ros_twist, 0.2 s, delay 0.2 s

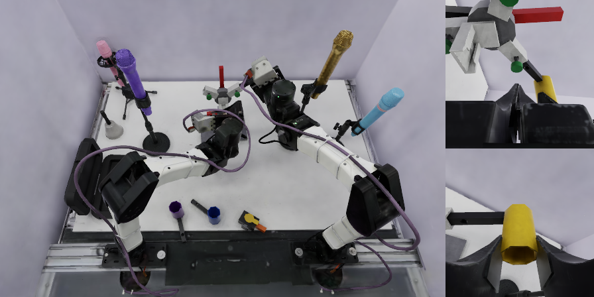R 468 -134 322, 99 14 -9, 17 -85 50, 41. L 420 -31 263, 100 2 -9, 9 0 100, 0. Camera -157 12 948, 51 1 -86, -1 -100 -1

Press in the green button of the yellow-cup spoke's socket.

right_twist: {linear: {x: -0.001, y: 0.004, z: -0.002}, angular: {x: 0.00, y: 0.01, z: 0.01}}
right_gripper: {position: 0.000}
left_twist: {linear: {x: 0.000, y: 0.000, z: 0.000}, angular: {x: 0.00, y: 0.00, z: 0.00}}
left_gripper: {position: 0.000}
